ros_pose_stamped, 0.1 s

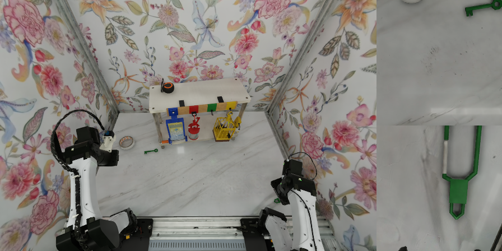R 122 -392 96, 15 -27 -95, -96 -28 -7, 49. L 236 372 223, 40 -1 -92, -1 -100 1, 24. Camera -110 31 878, 64 1 -77, 0 -100 -1
right_pose: {position: {x: 0.1217, y: -0.3919, z: 0.0955}, orientation: {x: 0.786, y: -0.598, z: 0.142, w: 0.065}}
right_gripper: {position: 0.0486}
left_pose: {position: {x: 0.2360, y: 0.3722, z: 0.2225}, orientation: {x: 0.979, y: -0.005, z: 0.203, w: 0.006}}
left_gripper: {position: 0.0236}

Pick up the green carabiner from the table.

right_pose: {position: {x: 0.1197, y: -0.4011, z: 0.0850}, orientation: {x: 0.796, y: -0.591, z: 0.114, w: 0.068}}
right_gripper: {position: 0.0496}
left_pose: {position: {x: 0.2360, y: 0.3722, z: 0.2224}, orientation: {x: 0.979, y: -0.005, z: 0.203, w: 0.006}}
left_gripper: {position: 0.0239}
